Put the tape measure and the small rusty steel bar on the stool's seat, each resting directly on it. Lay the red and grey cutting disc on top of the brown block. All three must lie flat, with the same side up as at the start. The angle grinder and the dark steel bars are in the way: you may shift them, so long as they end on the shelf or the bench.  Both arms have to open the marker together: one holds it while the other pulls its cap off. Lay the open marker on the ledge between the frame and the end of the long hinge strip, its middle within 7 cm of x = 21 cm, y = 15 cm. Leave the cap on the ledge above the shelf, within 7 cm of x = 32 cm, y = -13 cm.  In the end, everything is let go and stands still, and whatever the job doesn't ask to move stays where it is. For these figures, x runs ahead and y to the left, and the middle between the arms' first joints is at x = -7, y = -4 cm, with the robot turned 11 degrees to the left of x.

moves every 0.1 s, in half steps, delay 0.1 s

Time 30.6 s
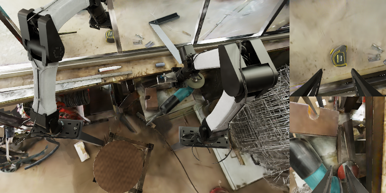C568 R533688341462592508482484597032 L454655404501596528600501491073

R454554516508500501500 L507542520500512498500
R465540522509502504500 L507556518498512498500
R476526522509504504500 L506556511498510498500
R478524518506504503500 L504554509500508498500
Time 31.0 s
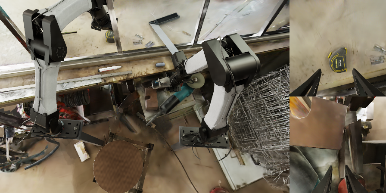C568 R529697342461592509480483597032 L455660406503596528599501486075

R480522510 L501552506500506498500
R482518509 L501544506500506498500
R484512509 L501538506500506498500
R486508512 L501534506
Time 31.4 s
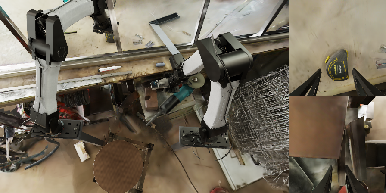C568 R528701342462592509481483597032 L455666406503596529599502485075

R486508510 L500534502
R486510508 L498536500
R486510508 L498538498
R488506508 L498534500
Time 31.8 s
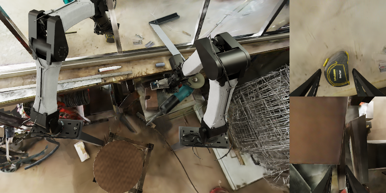C568 R527703342461592509481482597032 L455668407503596529599502484075

R488502508 L498528500
R489500506 L498522498
R489500506 L496518497
R489500506 L497518495
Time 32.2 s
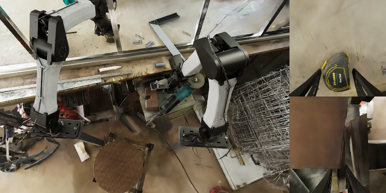C568 R527703342461592510481482597032 L456670407503596529599502484075

R491500504 L496514497
R493498505 L496510499
R495496505 L496506501
R497498504
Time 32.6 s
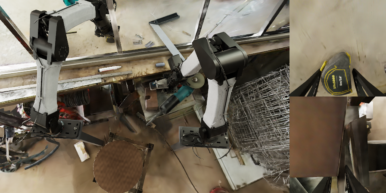C568 R526703343461592510482482597032 L455672407504596528599501483075

hold
hold
hold
R500500500502500500468 L500500498498500500460
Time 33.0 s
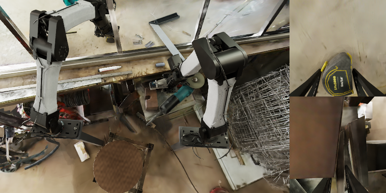C568 R526703343461591510482482597032 L455672407504596528599501483075

R500500500502500500468 L500500498500500500460
R500500498500500500481 L500500500500500500460
R500500498500500500481 L500500500500498500460
R500500498500500500481 L500500500500498500460
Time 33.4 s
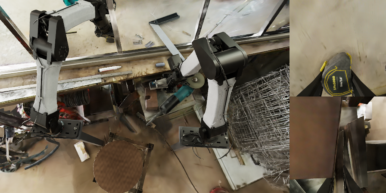C568 R526703343461591511482481597021 L455672407505596528599500483055

L500500500500498500460
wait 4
R500482498504500501490 L496482497
R501464496506500501490 L494466497
R501444496510500502490 L491442494
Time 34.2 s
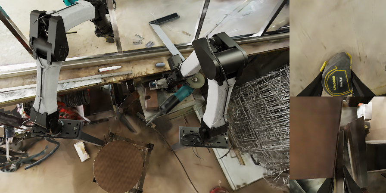C568 R526703342461592511482481596021 L455672407505596528599500483055

R498426502512500502490 L487416493
R492404513515498507490 L485392495
R489394514511498506490 L486372501507500497490
R490384508507498505490 L485360493509502496490
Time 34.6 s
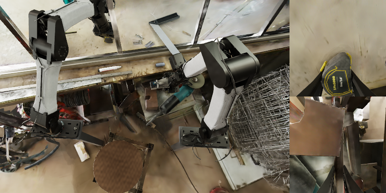C568 R527693342462591516482476595021 L453668404502597523599502484055

R491380504 L482352478511506496490
R479392482 L480364456509510496490
R469410460503500507490 L480376445509512496490
R466430443 L482400442509512496490
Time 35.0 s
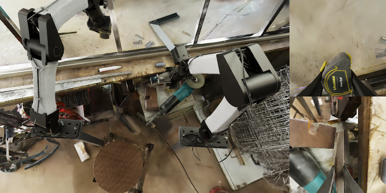C568 R525678340462591517481474595021 L450656399502598522598502482055

R469454427 L483426440507514495490
R470470423 L485444440507514495490
R465474424 L487448441507516495490
R471474450503506505490 L494442464513512494490
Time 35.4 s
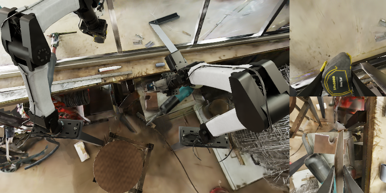C568 R520676325462592514478477595021 L446654387502599516597502477055

R469472458505508507490 L498440467516514493490
R465472457507508507490 L499442463516514493490
R460472442507506507490 L495448448512516492490
R463472456506506509490 L497448461512514492490
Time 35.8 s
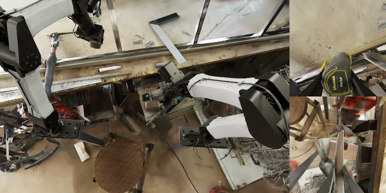C568 R516675313463592513477478595021 L443653378502599515596502473055

R465474461506510509490 L501450462514516492490
R461480458506512509490 L504454458514516492490
R454482442506510509490 L502458443511518494490
R456480461506510511490 L506456456511518494490
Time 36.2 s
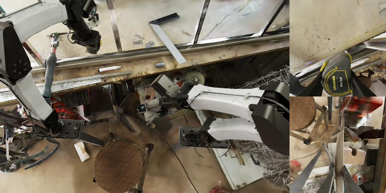C568 R513675302465593512475478594021 L440652370503599514595502468055

R451480468506514513490 L512458457512520492490
R445482467508514514490 L513464454512522492490
R436488453508512514490 L511470439509524494490
R444490465506512513490 L513466454512520492490
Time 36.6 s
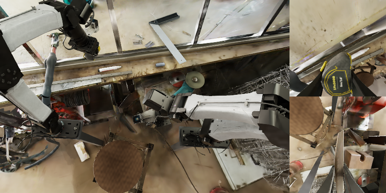C568 R508676292465593513475478594021 L440652361504599512592502461055

R443496469504514513490 L516466456512522492490
R435496469505516515490 L519470455512524492490
R420498459505512517490 L519476443510528492490
R423488467503512519490 L519474453510524492490
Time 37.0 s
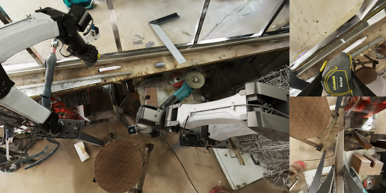C568 R505681282470595512474480594021 L441652352505599512588501453055

R409484473504514523490 L521474455512524492490
R402488469503514525490 L523476453512524492490
R396498456504510523490 L523482441510528492490
R411494467502510523490 L521478455510524492490
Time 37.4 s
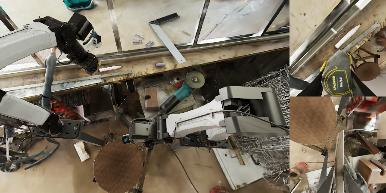C568 R499686275471595513476480595021 L442653343506599511583501444055

R408494468500510522490 L522480457510524492490
R405498466500512522490 L525482456510526492490
R397506454500508522490 L527488444508528491490
R410500461500508522490 L522484457508524491490
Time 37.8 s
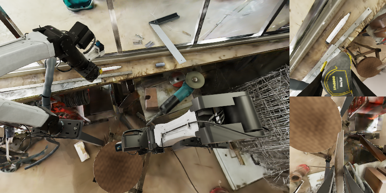C568 R491691268470595513477480595021 L444654334508599510576501435055

R412500461500508522490 L524484460508522489490
R408502460500510520490 L525484456508524489490
R399512451501508518490 L527488444508528491490
R412504459499508518490 L523486455508524491490
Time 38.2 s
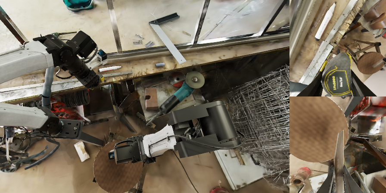C568 R484696260470595512478481596021 L446655327509599510568501427055

R422516469499508518490 L524488450508526491490
R433528477501508518490 L523492441506528491490
R438534482501506516490 L524492439506528491490
R448530486501504516490 L523490445506524491490
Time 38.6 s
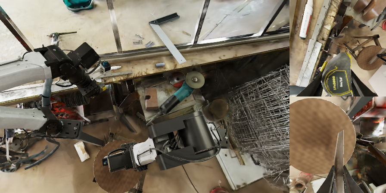C568 R479705255470595512480481596021 L449657317511599508557501418055

R448516494501504518490 L523490455506520491490
R446508496500504520490 L520490459506516491490
R445504498500504520490 L518490467506512491490
R447500498500504520490 L515488474504510489490
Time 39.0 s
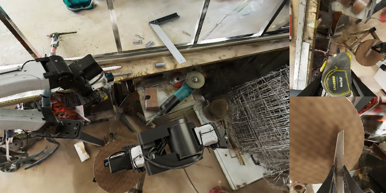C568 R479711255470595512480482596021 L451658309512599507548500412055

R449492499501502518490 L515486486504506489490
R451488499501502518490 L512486490504506489490
R453488499503502517490 L514486488506506491490
R455492500503502517490 L515486485506508491490
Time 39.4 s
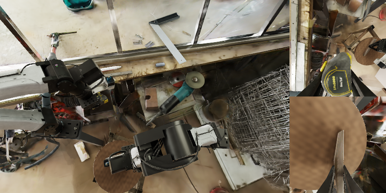C568 R478712254469594511481482596021 L451658307512599506545500411055

R457494500503502515490 L515486483506508491490
R461496501502502513490 L513486484504506491490
R465494502502502513490 L512486490504504491490
R469494502502502511490 L511484496504502491490
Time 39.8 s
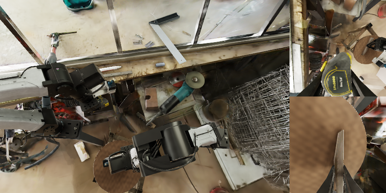C568 R476713254466593512481481596021 L452659304513599505542500409055

R471492503502502511490 L511484498506502489490
R473492503502502509490 L511484498506502489490
R473492503502502509490 L510484500504502491490
R473492503502502509490 L510484502504502491490
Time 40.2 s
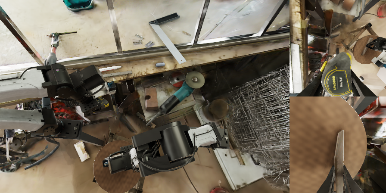C568 R476713254466593512482481597021 L452658304514599506541500409055

R475492501502502509490 L508486501503502493490
R479490502502502509490 L508488501503502493490
R483490503501502506490 L506492501
R487492502 L506496501
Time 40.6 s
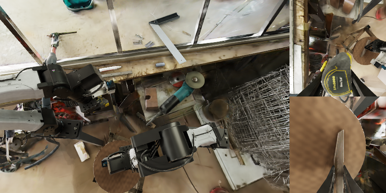C568 R474713254464593513482480596021 L453657304517598508541500409055

R490492500
R494494499
R496496499
R496496499
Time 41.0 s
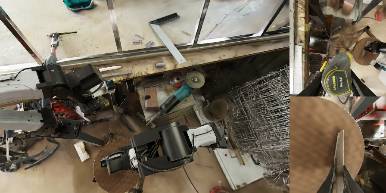C568 R473713254463592513483480596021 L453657304517598508541500409055

R496496499
R498496500
R498496500
hold
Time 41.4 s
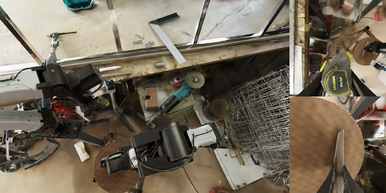C568 R473713254463592513483480596021 L453657304517598508541500409055

hold
hold
hold
hold
